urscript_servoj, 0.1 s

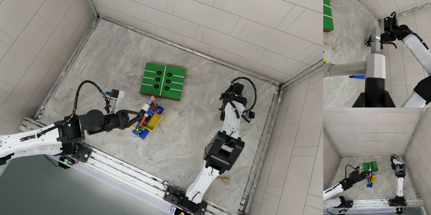R joints -2 137 110 -60 15 79, 469 -362 14, 3 -27 -96, 99 15 -1, 21. L joints -49 62 46 -4 -3 -70, 247 18 274, 64 -69 -35, -6 -49 87, 21. Camera 128 -128 1012, 24 10 -97, 40 -92 0
servoj([-0.0286, 2.3967, 1.9243, -1.0507, 0.2604, 1.3872]) # right
rq_move(200) # right
servoj([-0.8637, 1.0881, 0.8094, -0.0744, -0.0576, -1.2134]) # left
rq_move(198) # left

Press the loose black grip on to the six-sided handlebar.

servoj([-0.0212, 2.3694, 1.9972, -1.1593, 0.2340, 1.3699]) # right
rq_move(255) # right
rq_move(255) # left
